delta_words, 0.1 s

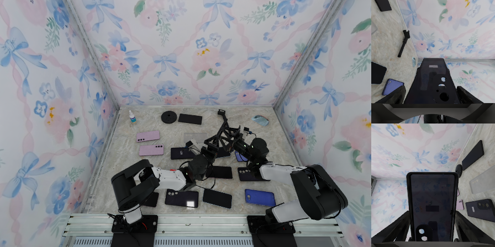R 180 672 479, -70 0 71, 0 100 0, 76. L 138 675 424, 50 2 86, 2 -100 2, 91. Camera 885, 0 78 63, 100 0 0

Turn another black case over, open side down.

R right 0 close 40 L close 3
